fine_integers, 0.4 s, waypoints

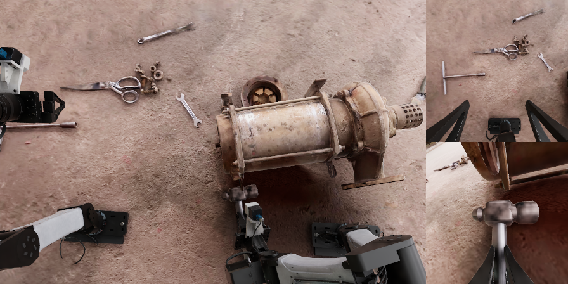R 45 -67 30, 71 33 -62, 22 -94 -25, 14. L 275 427 296, 42 -1 -91, -1 -100 0, 95. Camera 56 -3 882, 24 4 -97, 5 -100 -3
4501,-6726,3044,-25638,-1479,-11631,1403,27528,42710,29561,30630,-69,6792,9460

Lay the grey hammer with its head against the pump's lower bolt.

5053,-11702,5269,-24966,-851,-11234,0,27511,42712,29564,30627,-68,6788,9460
